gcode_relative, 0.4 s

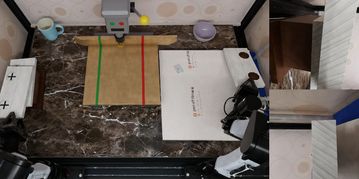R 365 -490 122, 86 -48 -18, -20 0 -98, 34. L 220 489 99, 96 16 -24, 23 8 97, 61. Camera -6 -15 942, 39 1 -92, 0 -100 -1

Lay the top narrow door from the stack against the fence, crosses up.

T1 G91 G1 X3.9 Y-2.9 Z-11.4 A3.4 B0.3 C-0.7 S61.9
T2 G91 G1 X15.9 Y0.3 Z-0.8 A-0.1 B0.3 C0.1 S60.0
